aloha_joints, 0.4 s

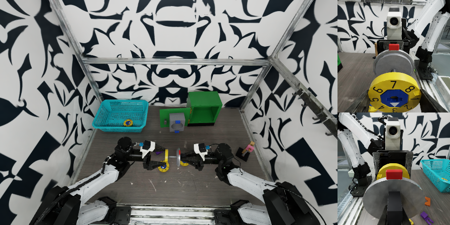R joints 25 77 25 52 -66 2, 211 -39 233, -1 100 0, 100 1 -3, 14. L joints -24 71 30 34 67 6, 210 49 243, -1 -100 -5, -100 0 4, 67. Camera -60 27 873, 65 0 -76, 2 -100 1
[-0.427, 1.245, 0.516, 0.590, 1.165, 0.098, 0.72, 0.428, 1.344, 0.444, 0.906, -1.150, 0.030, 0.15]

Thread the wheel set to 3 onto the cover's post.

[-0.449, 1.271, 0.533, 0.600, 1.158, 0.087, 0.64, 0.428, 1.344, 0.444, 0.906, -1.151, 0.030, 0.00]
